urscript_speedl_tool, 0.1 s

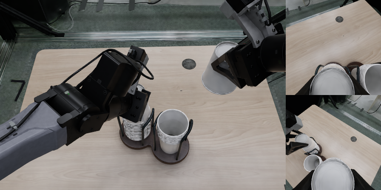R 151 387 346, -46 68 56, 77 0 63, 59. L -34 529 357, 31 72 62, 89 0 -45, 51. Camera 718, -2 83 56, 100 3 0

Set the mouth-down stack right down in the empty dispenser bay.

speedl(in_tool([0.000, 0.000, 0.000, 0.00, 0.00, 0.00]), a=5) # right
rq_move(95) # right
speedl(in_tool([-0.015, 0.003, 0.012, 0.00, 0.00, 0.00]), a=5) # left
rq_move(125) # left
